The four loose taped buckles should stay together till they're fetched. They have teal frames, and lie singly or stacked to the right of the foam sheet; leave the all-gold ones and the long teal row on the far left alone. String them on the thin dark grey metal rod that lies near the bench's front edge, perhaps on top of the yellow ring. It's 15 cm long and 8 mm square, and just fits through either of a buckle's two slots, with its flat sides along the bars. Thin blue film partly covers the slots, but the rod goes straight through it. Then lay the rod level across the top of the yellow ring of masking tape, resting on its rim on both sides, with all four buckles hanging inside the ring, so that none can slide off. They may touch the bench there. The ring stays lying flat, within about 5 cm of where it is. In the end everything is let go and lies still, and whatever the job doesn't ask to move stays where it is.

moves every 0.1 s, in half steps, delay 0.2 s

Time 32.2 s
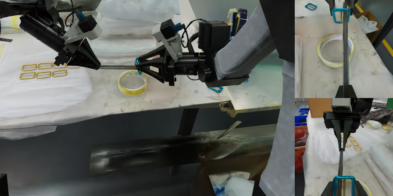C549 R496594363403515517516498599028 L471602367578561484481498402007

R460518512490506499490
R471514509490506499490
R481512508492506499490
R493508507492506499490
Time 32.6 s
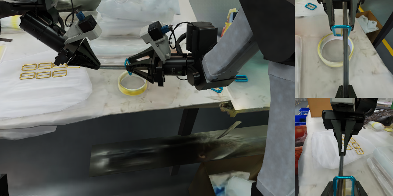C549 R489596365403515516516498599028 L471602367577561484481498402007

R498506504492504499490
R500504502494504499519
R498504502494502499519
R500504502494502499516
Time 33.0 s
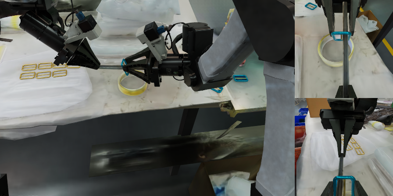C549 R489596365403515517517499599029 L471602367577561484481499402007

R500506500494502499500
R500508498494502497500
R500506498
R523500494
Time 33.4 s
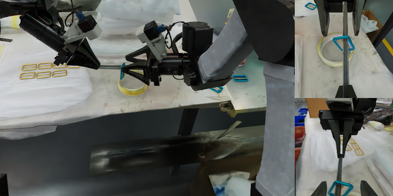C549 R489596365403515517517499598045 L471602367577561484481499402007

R547492491
R590484488
R625470483508498503500
R620458489504508500500
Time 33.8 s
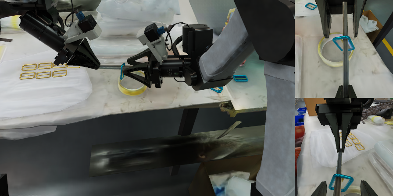C549 R492599365403519518519506598045 L471602367577561484481499402007

R597456492498518498500
R574466500485532492500 L500504498
R565476509471546487500 L498506498
R561488515460554484500 L498506498
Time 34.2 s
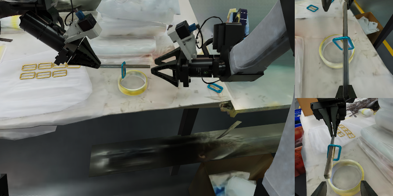C549 R511596366406523526530514594045 L472601367578560485482499402007

R562494523454560481500 L498504498
R567500529452564481500 L498504498
R569502536454566481500 L498504498
R569494546456568479500
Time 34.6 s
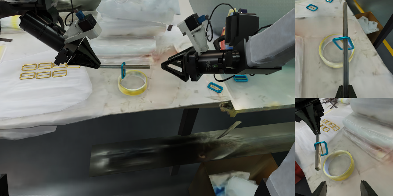C549 R518597367419542540555534576045 L471601367578561485481499402007

R569486554458568479500
R566480555462568478500
R566482555462568478500
R559488553460566478500
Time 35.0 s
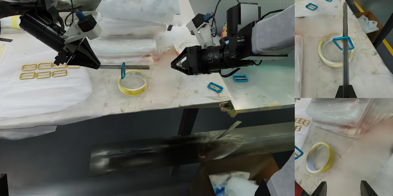C549 R526601371437562547577543546045 L471602367578561484481499402007

R555496552458566479500
R553512546456568479500
R552518542454568479500
R548516541456568477500
